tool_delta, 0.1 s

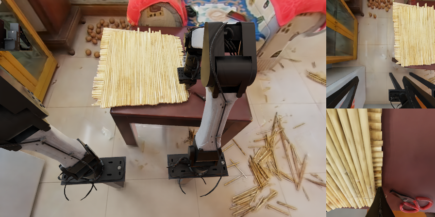R 126 598 453, 0 100 -5, 100 1 7, 1. L -403 323 366, -2 89 46, 100 -1 4, 95. Camera 620, 3 87 49, 100 -3 0

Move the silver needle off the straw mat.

R534508486500503500499 L500500500
